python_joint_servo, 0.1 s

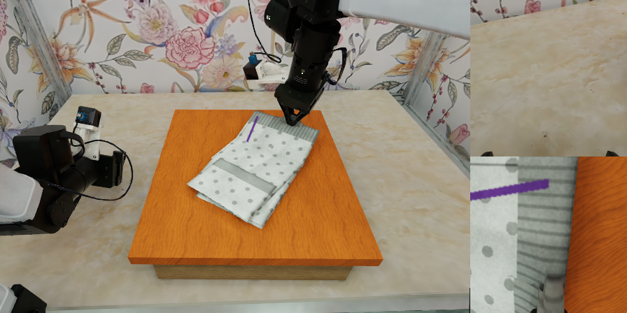R joints 31 116 114 -77 4 -26, 371 -91 164, 20 5 -98, 83 -54 14, 12. L joints 1 87 16 49 3 11, 369 305 80, 93 -4 -36, -10 -98 -16, 68. Camera -98 38 472, 75 -2 -66, -3 -100 0
right.servo_j([0.542, 2.027, 1.984, -1.339, 0.065, -0.458])
right.gripper.move(0.012)
left.servo_j([0.013, 1.518, 0.284, 0.861, 0.056, 0.188])
left.gripper.move(0.068)

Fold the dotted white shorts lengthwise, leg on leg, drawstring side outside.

right.servo_j([0.645, 1.929, 2.015, -1.354, 0.282, -0.470])
right.gripper.move(0.009)
left.gripper.move(0.067)
